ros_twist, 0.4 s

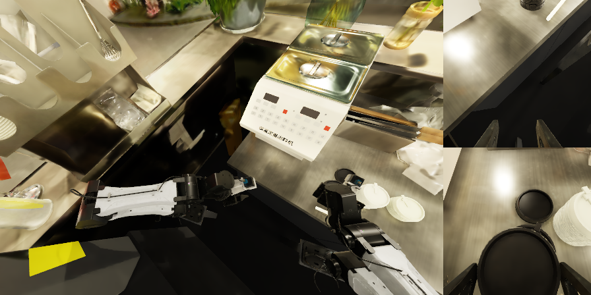R 243 -291 86, 67 -26 -69, -33 -94 4, 89. L 141 49 128, 30 -62 -73, -90 -44 0, 42. Camera 34 15 729, 40 27 -88, 30 -94 -15

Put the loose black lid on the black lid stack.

right_twist: {linear: {x: 0.006, y: -0.047, z: -0.006}, angular: {x: 0.03, y: -0.04, z: -0.06}}
right_gripper: {position: 0.079}
left_twist: {linear: {x: 0.000, y: 0.000, z: 0.000}, angular: {x: 0.00, y: 0.00, z: 0.00}}
left_gripper: {position: 0.042}
